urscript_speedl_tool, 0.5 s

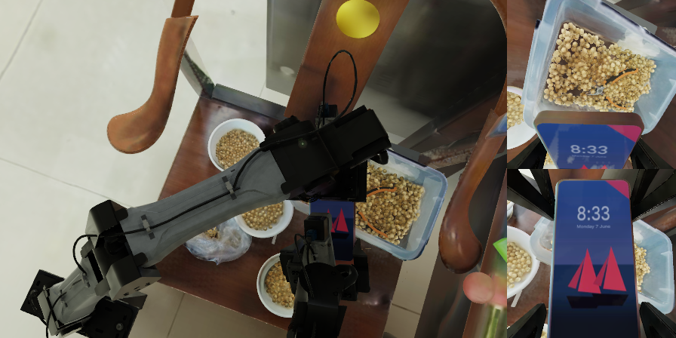R 129 739 56, 30 63 72, 93 -35 -9, 88. L 131 718 152, 32 95 3, 95 -31 -9, 77. Camera 871, 0 97 24, 100 0 0

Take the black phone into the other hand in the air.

speedl(in_tool([-0.008, 0.001, 0.007, 0.00, 0.00, 0.00]), a=5) # right
rq_move(13) # right
speedl(in_tool([0.000, 0.000, 0.000, 0.00, 0.00, 0.01]), a=5) # left
rq_move(70) # left
